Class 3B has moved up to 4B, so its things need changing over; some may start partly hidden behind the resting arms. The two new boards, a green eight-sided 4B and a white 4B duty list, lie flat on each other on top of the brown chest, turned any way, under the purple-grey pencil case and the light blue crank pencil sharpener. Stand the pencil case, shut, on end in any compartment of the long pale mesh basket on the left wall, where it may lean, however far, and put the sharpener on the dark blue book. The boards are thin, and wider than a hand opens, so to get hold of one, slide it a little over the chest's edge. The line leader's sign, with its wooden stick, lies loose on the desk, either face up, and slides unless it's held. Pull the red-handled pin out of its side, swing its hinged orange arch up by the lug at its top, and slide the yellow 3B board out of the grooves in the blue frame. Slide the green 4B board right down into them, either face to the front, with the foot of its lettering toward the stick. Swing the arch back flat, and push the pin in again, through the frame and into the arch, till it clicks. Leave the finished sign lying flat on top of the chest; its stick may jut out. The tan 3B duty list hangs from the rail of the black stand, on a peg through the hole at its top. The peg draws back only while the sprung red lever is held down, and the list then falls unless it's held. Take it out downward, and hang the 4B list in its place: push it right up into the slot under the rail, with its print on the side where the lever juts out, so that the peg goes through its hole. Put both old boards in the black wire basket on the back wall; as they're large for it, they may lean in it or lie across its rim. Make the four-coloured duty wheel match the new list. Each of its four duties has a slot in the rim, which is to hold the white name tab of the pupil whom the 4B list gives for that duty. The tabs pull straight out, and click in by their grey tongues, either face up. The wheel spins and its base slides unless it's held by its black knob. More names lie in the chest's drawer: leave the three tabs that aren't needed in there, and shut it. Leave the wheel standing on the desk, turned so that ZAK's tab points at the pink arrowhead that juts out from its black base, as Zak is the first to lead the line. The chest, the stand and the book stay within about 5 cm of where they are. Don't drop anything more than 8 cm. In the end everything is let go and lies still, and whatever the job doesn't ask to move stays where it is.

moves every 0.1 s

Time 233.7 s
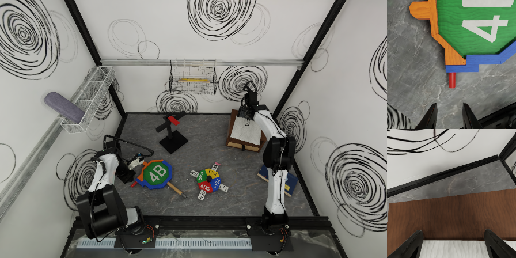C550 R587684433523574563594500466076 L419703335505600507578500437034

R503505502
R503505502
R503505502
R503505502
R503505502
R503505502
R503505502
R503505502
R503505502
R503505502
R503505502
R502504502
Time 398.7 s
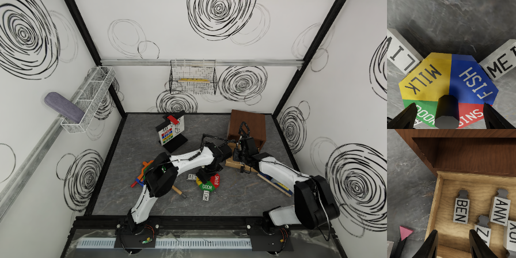C550 R564702372489579561599515499039 L521708340499600501579500562085

R487489471501451501500 L503478499500540497500
R487493468505451501500 L503483497500548497500
R486492468508451502500 L504484496500550497500
R486491468513451503500 L504485497501550497500
R487490468516451504500 L505485497501550497500
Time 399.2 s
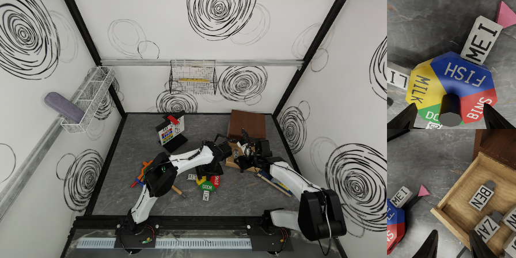C550 R562701361456576547585518549039 L520708341499600501599501515085

R488492465518452504500 L505485497501550497500
R488493464520452505500 L505485497501550497500
R487497460521453506500 L505485498501550497500
R488499458522454507500 L505486498501550497500
R488505456520456507500 L505485498501550497500
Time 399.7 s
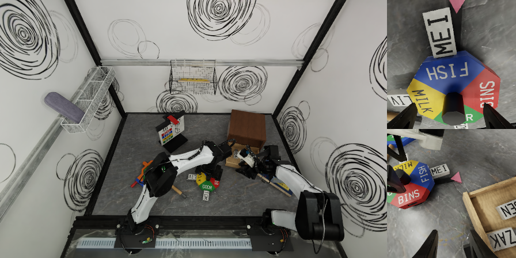C550 R560701349431565531547509588039 L520708340498600501592502460085

R489509456518459508500 L506485498501550496500
R487513458512466510500 L506485498501545496500
R486515460506472511500 L506486498501540496500
R487515471504482509500 L506485498501528496500
R489514482503489507500 L506485498500518496500
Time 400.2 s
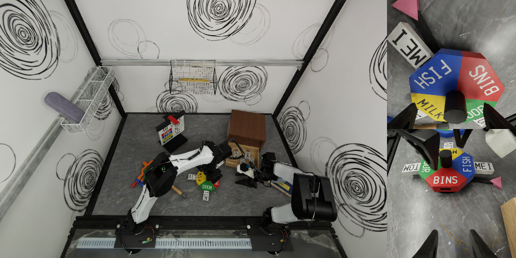C550 R557709337418556509514504599039 L520708340498600501565502424085

R492507491504495505500 L506485498500510495500
R495502498504497504500 L506485499500507495500
R496498500503498503500 L507488499500505495500
R496497499502498503500 L506491499500503496500
R496497498 L505494499500502496500
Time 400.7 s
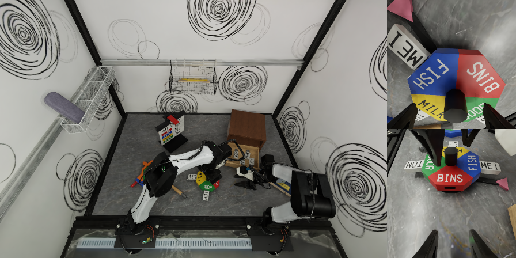C550 R556710336417555509511501599039 L520708340498600500561502421085

R497497498 L505497499500502497500
R497497498 L505497499500502496500
R497497498 L505496499500502496500
R497497498 L505495499500502496500
R497497498 L506493500500502496500
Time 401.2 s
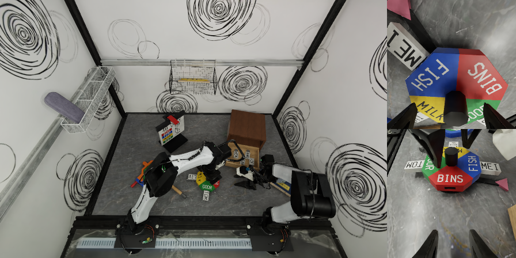C550 R556710336417555509511501599039 L519709340497600500561502421085

R497497498 L506493500500502496500
R497497498 L506493499500502496500
R498498498 L505493499500502496500
R499499498 L505493499500501496500
L505493499500501497500
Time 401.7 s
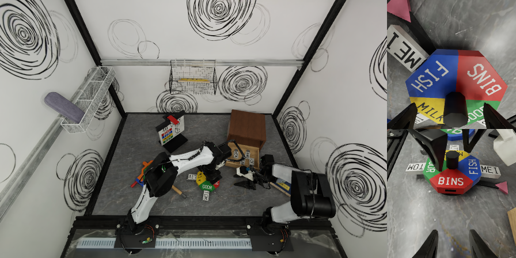C550 R555710336416553508510500600039 L520709340498600501560502420085

L505493499500501497500
L505493499500501497500
L505492499500501497500
L505492499500501497500
L505492499500501497500
L505492499500501497500
L505493499500501497500
L504493499500501497500
L504493499500501497500
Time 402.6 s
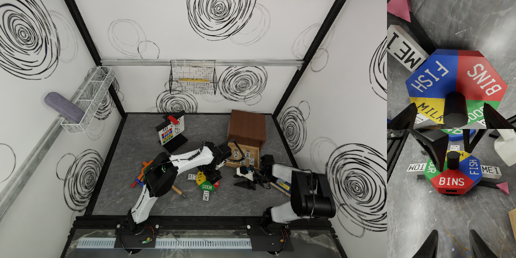C550 R555710336415553508510501600039 L520709340498600500560502420085

L504493500500501497500
L504493500500501497500
L504493500500501497500
L504493500
L504493500
L504493500
L503493500
L502494500
L501496500
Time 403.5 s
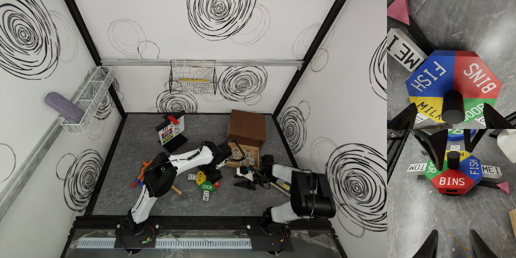C550 R555710335415553508510501600039 L521707340500600500560500420085

L501497500
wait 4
L500499500500500500494
L500499500500500500494
L500499500500500500488
L499500500500500500488
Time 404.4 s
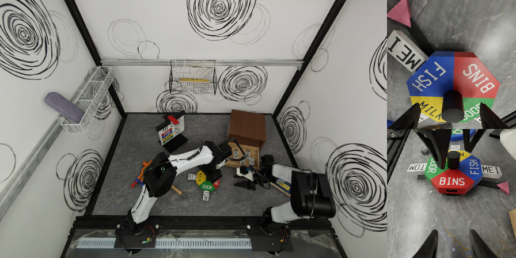C550 R555710335415553508510501600039 L521707340501600500560500420074

L499500500500500500488
L499500500500500500488
L499500500500500500488
L499500499500500500488
L499501499500500500488
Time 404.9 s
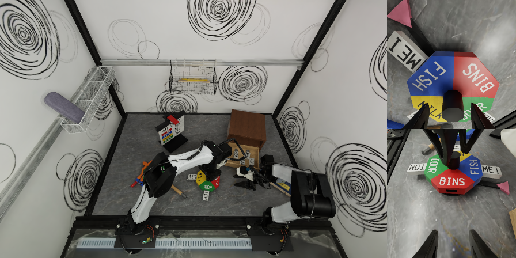C550 R555710335415553508510501600039 L521707340501600501559500420052

L499501499500500501488
L499502499500500501488
L499503499500500501488
L499503499500500501488
L499503499500500501488
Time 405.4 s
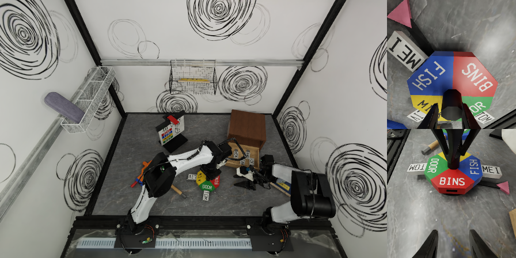C550 R555710335415553508510501600039 L521706340502600500559499420029

L499503500500500501488
L498503500500500501488
L498502500500500501488
L498503500500500501494
L498503500500500501494
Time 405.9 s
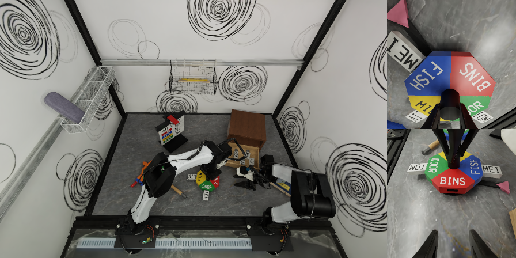C550 R555710335415553508510501600039 L521706340502600500559499420026

L498503500500500501494
L498503500500500501504
L498503500
L498503500
L498502500
L498503500
L498502500
L498502500
L498505501500491502500
L499507501500483502500
L499507501499469502500
L499507501499458501500
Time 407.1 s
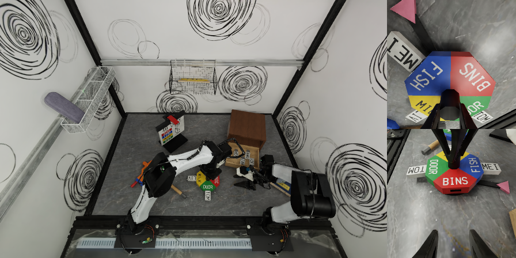C550 R555710335415553508510501600039 L521706340502600500571499430026

L499507501499453501500
L499507500499452501500
L499507500499452501500
L499507500499452501500
L499507500499452501500
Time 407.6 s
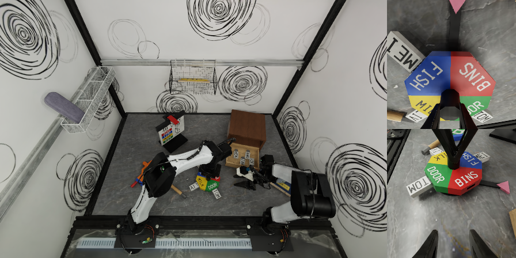C550 R555710335415553508510501600039 L521706340502600500597499477026

L499507500499452501500
L499507500498452501500
L499507500498452501500
L499507500498452501500
L499506500498452501500
